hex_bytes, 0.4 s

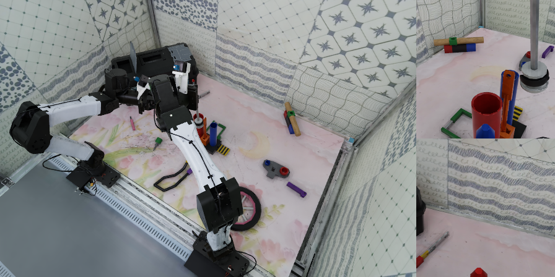R -52 596 593, 37 32 87, 93 -13 -35, 8. L -174 721 639, 98 17 -5, -5 0 -100, 7. Camera 964, 0 84 55, 100 0 0

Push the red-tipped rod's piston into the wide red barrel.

74E7E38D17DD83082FFFF800800800800800800FFF
